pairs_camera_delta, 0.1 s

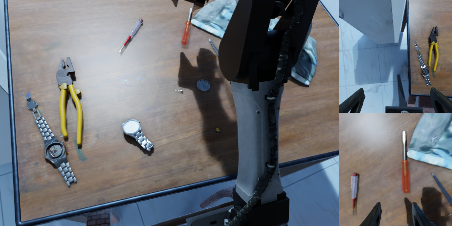R 42 -284 627, -10 17 98, 96 28 5, 45. L -377 -40 242, -24 2 97, 95 -21 24, 93. Camera 542, 12 -45 -89

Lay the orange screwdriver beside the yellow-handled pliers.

R: position x=+15 y=+8 z=+60 rotation rx=-1.4 ry=+1.8 rz=-2.6 grip=-1 | L: position x=+0 y=+0 z=+0
